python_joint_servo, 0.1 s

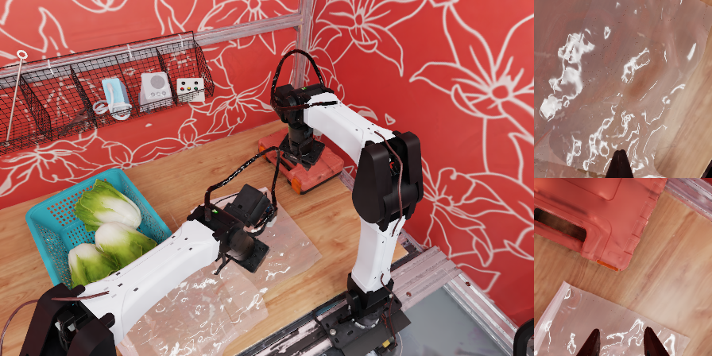R joints -1 104 96 -75 14 58, 360 -351 174, 13 -23 -96, -87 -50 0, 35. L joints -63 119 100 -52 1 2, 214 -122 101, 14 -30 -94, -90 -44 0, 0. Camera -88 2 742, 59 -32 -75, -47 -88 1
right.servo_j([-0.020, 1.808, 1.682, -1.313, 0.239, 1.004])
right.gripper.move(0.035)
left.servo_j([-1.100, 2.077, 1.752, -0.907, 0.014, 0.027])
left.gripper.move(0.000)

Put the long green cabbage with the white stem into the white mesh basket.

right.servo_j([-0.031, 1.812, 1.667, -1.277, 0.263, 0.969])
right.gripper.move(0.036)
left.servo_j([-1.085, 1.975, 1.748, -0.934, -0.020, -0.035])
